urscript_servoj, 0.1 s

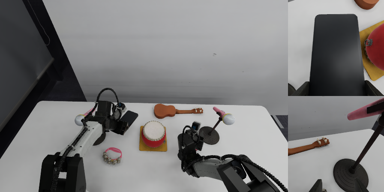R joints 27 91 24 43 59 9, 353 -232 124, 81 -55 -21, -51 -84 19, 44. L joints -3 90 62 -32 18 17, 377 178 130, 46 -34 -82, -45 -89 11, 75. Camera -50 38 840, 67 2 -74, 3 -100 0
servoj([0.4661, 1.5830, 0.4177, 0.7507, 1.0225, 0.1590]) # right
rq_move(136) # right
servoj([-0.0448, 1.5643, 1.0814, -0.5627, 0.3198, 0.2951]) # left
rq_move(51) # left

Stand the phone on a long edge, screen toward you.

servoj([0.4872, 1.5393, 0.3695, 0.8617, 0.8856, -0.0050]) # right
rq_move(132) # right
servoj([-0.0616, 1.4944, 1.1712, -0.7806, 0.4512, 0.4395]) # left
rq_move(163) # left
